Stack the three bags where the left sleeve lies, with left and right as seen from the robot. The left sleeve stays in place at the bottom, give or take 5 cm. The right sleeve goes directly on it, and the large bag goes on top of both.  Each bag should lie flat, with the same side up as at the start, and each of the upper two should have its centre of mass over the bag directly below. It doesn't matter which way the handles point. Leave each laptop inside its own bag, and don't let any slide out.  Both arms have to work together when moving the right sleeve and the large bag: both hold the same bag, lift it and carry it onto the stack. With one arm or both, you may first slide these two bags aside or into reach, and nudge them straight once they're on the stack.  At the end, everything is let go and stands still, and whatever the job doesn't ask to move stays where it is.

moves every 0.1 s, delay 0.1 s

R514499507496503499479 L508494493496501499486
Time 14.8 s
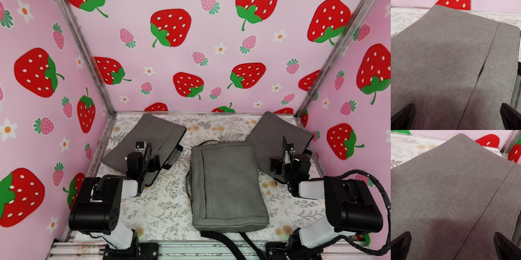C550 R609703379508549587599486498094 L445703379501550587600492503094

R527498513492505497479 L516487486492501497486
R535496519490507496489 L519481482491501497493
R539497520488507495478 L523480481489501496487
R539504517485507495478 L522487478486500496487
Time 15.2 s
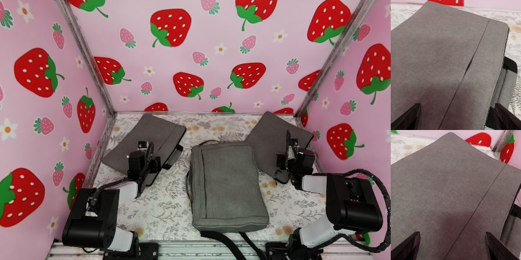C550 R616700384514552584599484494068 L450699375505554584600490500077

R539508513483507495489 L521495475484499496493
R540508513483508495479 L522498471482499495486
R540506512483508495479 L524499469481498495486
R539506512483508495489 L523498470482498496493
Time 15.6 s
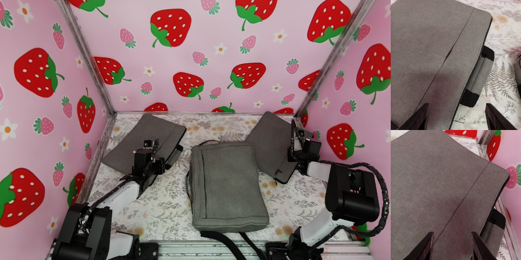C550 R628700391522561576597479488037 L459696368511564576599486498058

R540506511483508495478 L525499468482498496487
R541507511483508495479 L525500467482498496487
R537507508484508496489 L522500469484498496493
R536508507485507496489 L523500469485497496486
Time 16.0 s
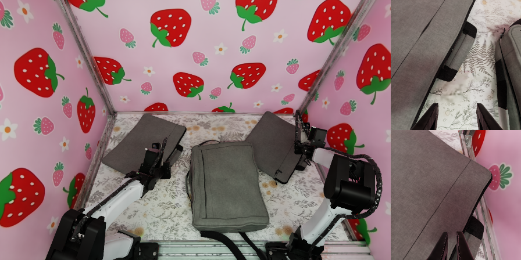C550 R641699398531569566595473484010 L470696359516576563598481498042

R534509506485507496489 L524500469486497496486
R529509505487505497500 L521498474488497497493
R526510504489505497500 L519500477491496497500
R522511501491504498500 L516502480493496498500
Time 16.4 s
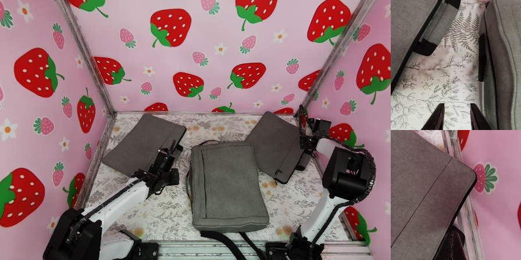C550 R650700402537574556593468481000 L479697350521583552597477499028

R520511502492503498500 L515503482494496499500
R516508501494502499500 L510502487496496499500
R514506502495502499500 L506503491497496500500
R513504502496501498500 L504503493498496501500
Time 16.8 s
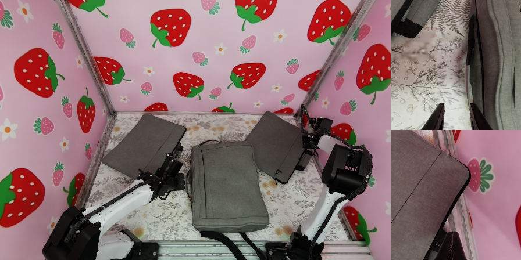C550 R655703403539577551592466481000 L485698344523585547597474500028

R512504503497501498500 L505504493499497501500
R511505502497501498500 L503505493499497502500
R511505502497502499500 L501506494499497502500
R511504503497502499500 L501507494499497502500
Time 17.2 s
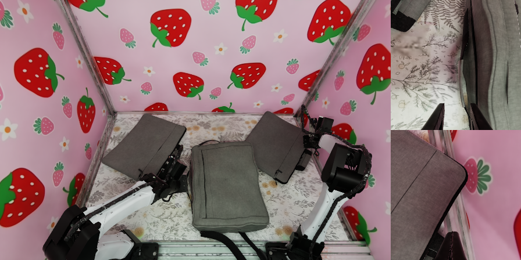C550 R657704404539577550592465481000 L488698342524585546596473501028

R511503503498502499500 L501508494499497502500
R510503502498501499500 L501507495499497502500
R508503501 L499505498500497502500
R507503500 L498503500501497502500
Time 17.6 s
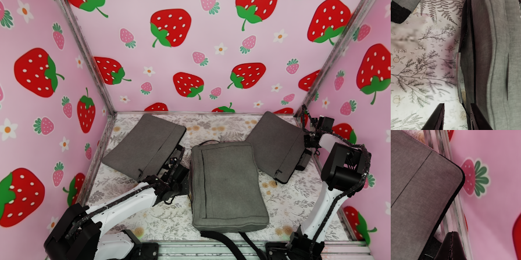C550 R659705405540578549592465480000 L489700340523586545596474501028

R506502500 L497502501501497502500
R505502501 L497502501
R505502501 L497502501
R504502501 L497502501
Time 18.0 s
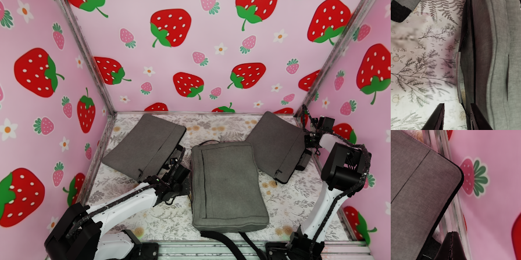C550 R660705405540578549592465480000 L489700339522586545596474503028

R504501500 L497502501
R503501499 L498502501
hold
hold
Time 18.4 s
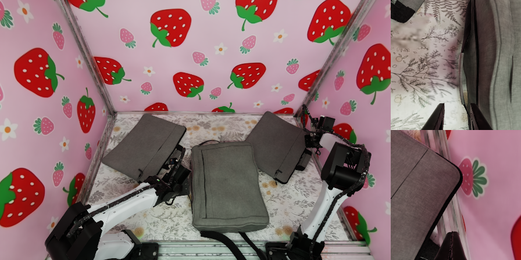C550 R661705405541578548591464480000 L489701340520586546597475504028

hold
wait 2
R504504503 L502508503
R509508506 L505517506
R512512508 L507524509
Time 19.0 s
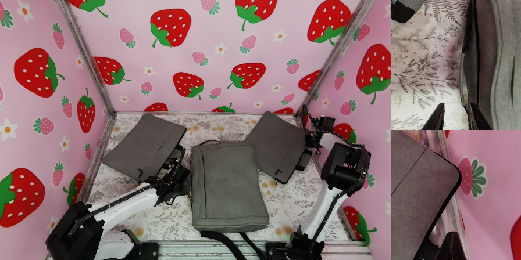C550 R661706406541578547591464480000 L489702340520587546597476504028

R514513508 L508524511501499499500
R511513508 L510520514502499498500
R508512509 L510517517503499497500
R504513509 L509517517502500497500
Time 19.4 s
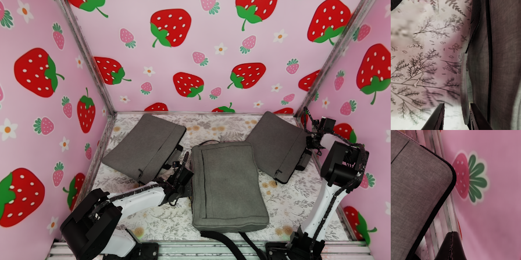C550 R666711407541579545591464480000 L491712342518588544597477505028

R502513510 L509516516502500497500
R501514510503499500500 L508514516502500497500
R502513510503499500500 L509512514502501497500
R501507509504499500500 L507506510502501498500
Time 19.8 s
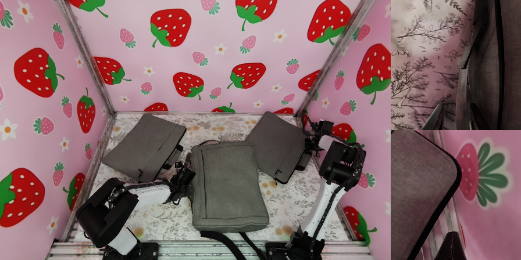C550 R667717408541580544591464481000 L493718346518587546597477506028

R501501508504499499500 L505506505
R500496507504499499500 L505506501499502498472
R500496506503499500500 L505506500498502498472
R499497505 L501506498497502500490
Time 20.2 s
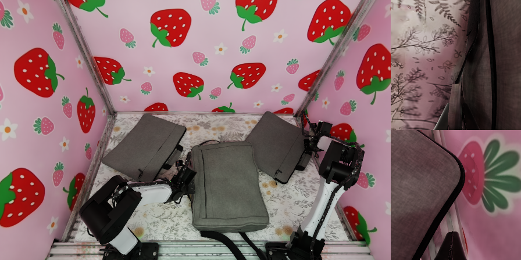C550 R667719409542579545591463480000 L494717348520585549597474505008

R499497504 L499507496497502501495
R499498504 L499507496497502501495
R499498503 L499507497497502501495
R499499502 L494499496497502501495
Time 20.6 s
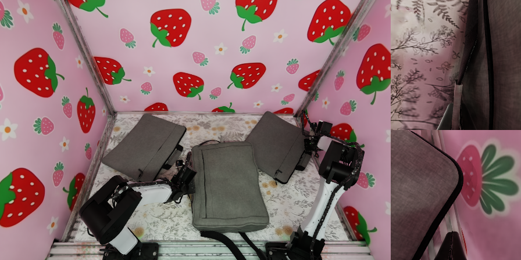C550 R668719409542579546591463480000 L494717349520585549596474505006

R499499502 L489491496497503501495
L483485493497504501495
L477479489497505501495
L473479480497505501495
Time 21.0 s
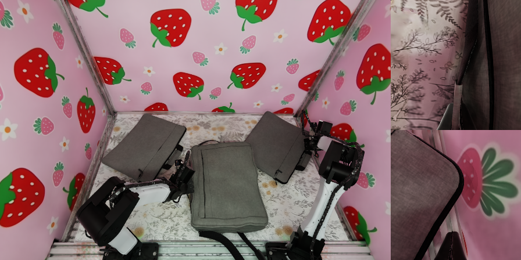C550 R667718410541578546591464480000 L492716348521585548596474505006

L473481474499506501495
L479486466499506500495
L485489463501506499495
L493493462502506499495
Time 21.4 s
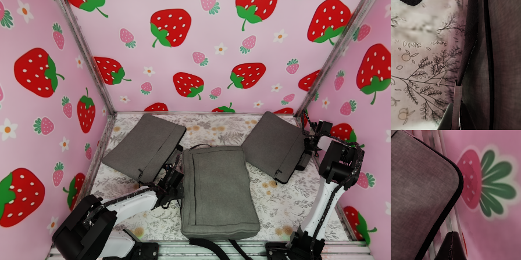C550 R667718410541578547591464480000 L482714339518588545597477507006

L499495463502506498494
R493501501501500500500 L504497465502507498494
R486501502 L507498466502507497494
R481501503502500501500 L509498468502507497495
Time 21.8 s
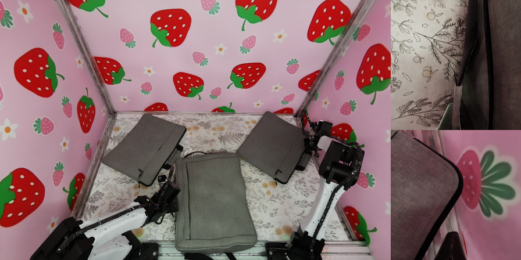C550 R667718410542578547591464480000 L477716327515588546597478509006

R475502502 L511498470501507497495
R473500503502500502500 L511497471501507497494
R470499503502499502500 L511498472501507497495
R469499503502497503500 L509498480501507498495
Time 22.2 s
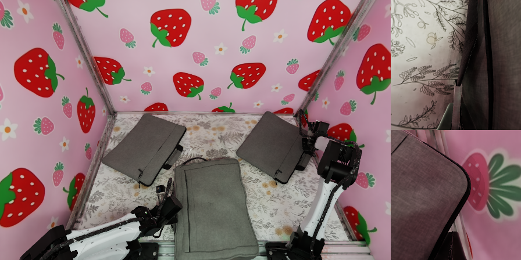C550 R666719411544576548590462478000 L477717317516587548597477510006

R468499504502495504500 L508498488500508499494
R475500505502494505500 L507497493499509500494
R482500507503494506500 L507498494499509500494
R487500511504494506500 L507498494499509500494
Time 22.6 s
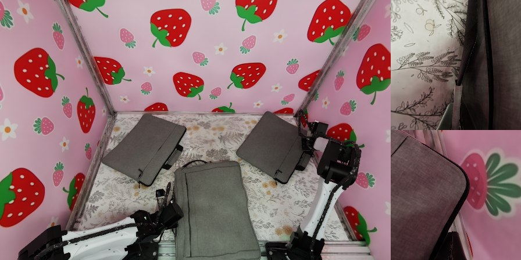C550 R665718411545575548589462476000 L477717315517586548596475510006

R491500515505493506500 L507498494499509500494
R494500518505493505500 L506497495499509501494
R492500517504493504500 L506497495500508501494
R491502515503494504500 L506498496500508501494
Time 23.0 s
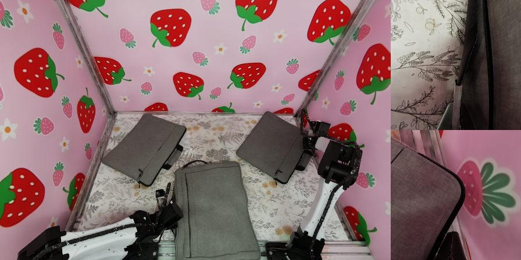C550 R667718413543574551590464476000 L477717314517586548596475510006

R490504513503494504500 L507498497500507500494
R492504515503494504500 L506498499500506500494
R492504515503493504500 L506498499500505499494
R492504515503493504500 L506498499500504499494
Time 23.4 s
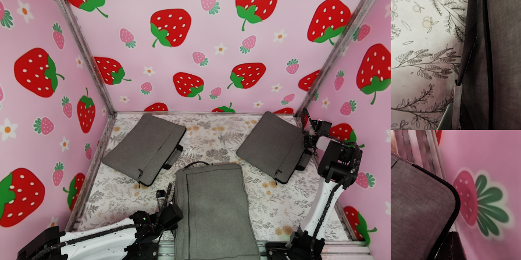C550 R669717415542573553591465476000 L477717314518586548597476507006

R490505513502493504500 L505498500500503499494
R488505511501494503500 L505498500500503499494
R486505508501494503500 L505498500
R485505507500495503500 L505498500
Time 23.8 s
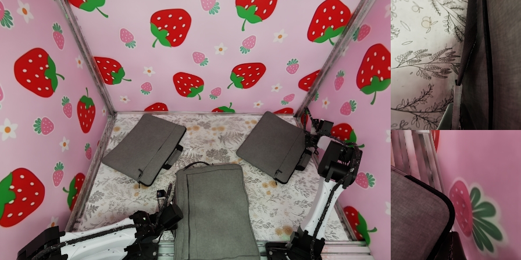C550 R670717417541573555591466476000 L478717314518586548597476506006

R485506506500495503500 L505498500
R485505506500495503500 L505498500
R486505506500495503500 L505498500
R486505506500495503500 L504498500
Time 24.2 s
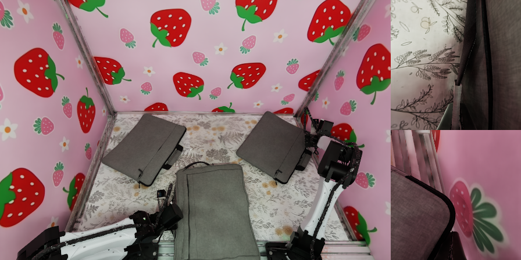C550 R670717417541573555591466476000 L478717314518586548597477505006

R486505506500495503500 L504498499
R487505505500496503500 L503499499
R488505504500496503500 L501499501500497498494
R489505503499497502500 L499499502500496499494
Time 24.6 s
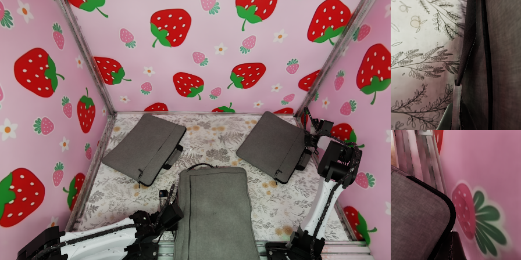C550 R670717418540572556592467477000 L479717313521586546597477499006

R490505502499497502500 L498499503500494499494
R492505501 L498499503500494499494
R493505500 L498499503500494499494
R494505499 L498499503500494498494
